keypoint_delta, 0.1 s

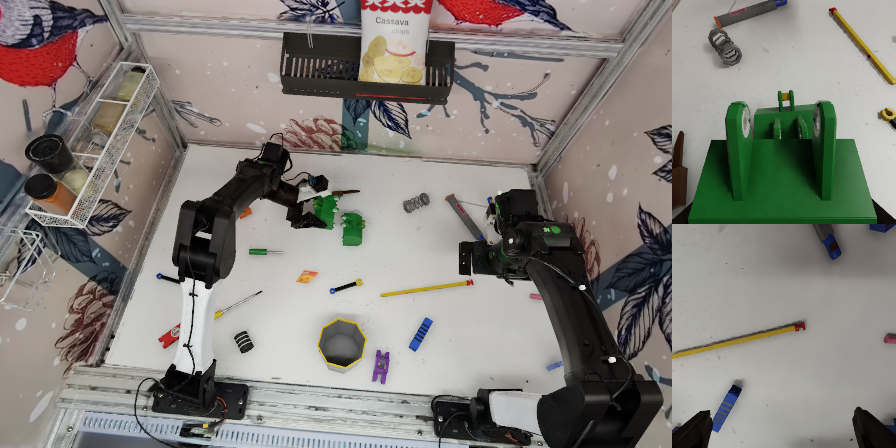R 330 741 353, 2 96 26, 100 0 -8, 89. L -22 837 555, 82 57 -7, -10 2 -99, 74. Camera 935, 1 85 53, 100 -1 0

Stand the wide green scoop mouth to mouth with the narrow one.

R500500500500500500500500500 L496522494508489533501494451
